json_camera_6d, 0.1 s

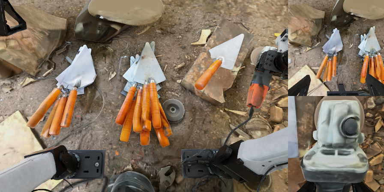R 447 -94 585, 13 12 98, 94 30 -16, 58. L -276 -131 295, 2 -17 99, 100 -1 -2, 95. Camera 667, 0 -29 -96
{"right": {"position": [0.447, -0.094, 0.585], "rotation": [0.311, -0.948, 0.071, 0.942, 0.297, -0.160], "gripper": 0.058}, "left": {"position": [-0.276, -0.131, 0.295], "rotation": [-0.018, -0.986, -0.168, 1.000, -0.014, -0.023], "gripper": 0.095}}

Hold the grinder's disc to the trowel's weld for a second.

{"right": {"position": [0.448, -0.094, 0.588], "rotation": [0.307, -0.949, 0.064, 0.942, 0.294, -0.159], "gripper": 0.017}, "left": {"position": [-0.276, -0.131, 0.295], "rotation": [-0.018, -0.986, -0.167, 1.000, -0.014, -0.023], "gripper": 0.095}}
